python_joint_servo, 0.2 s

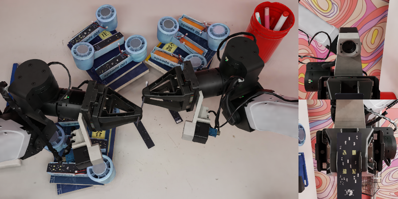R joints 25 97 42 53 -78 -91, 255 -11 208, -20 98 -1, 2 1 100, 25. L joints -27 88 32 53 72 90, 215 16 212, -16 -99 -1, -2 1 -100, 19. Camera -2 -3 711, 44 -2 -90, -2 -100 1
right.servo_j([0.433, 1.699, 0.734, 0.925, -1.354, -1.588])
right.gripper.move(0.025)
left.servo_j([-0.475, 1.528, 0.565, 0.933, 1.262, 1.576])
left.gripper.move(0.019)

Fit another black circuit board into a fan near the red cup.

right.servo_j([0.438, 1.697, 0.736, 0.924, -1.339, -1.595])
right.gripper.move(0.000)
left.servo_j([-0.474, 1.528, 0.561, 0.945, 1.260, 1.578])
left.gripper.move(0.000)
